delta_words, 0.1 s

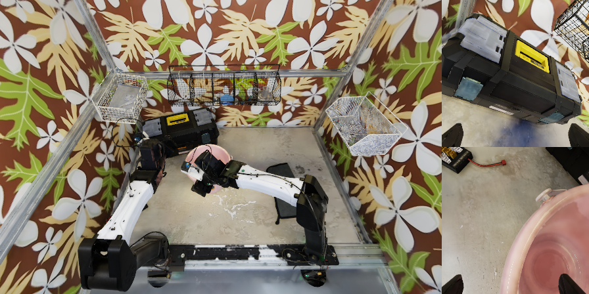R -112 701 371, -56 78 29, 33 -11 94, 80. L -270 611 503, -13 39 91, 78 -53 34, 93. Camera 874, -1 78 62, 100 2 0

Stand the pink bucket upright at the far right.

R right 1 away 2 close 40 L right 0
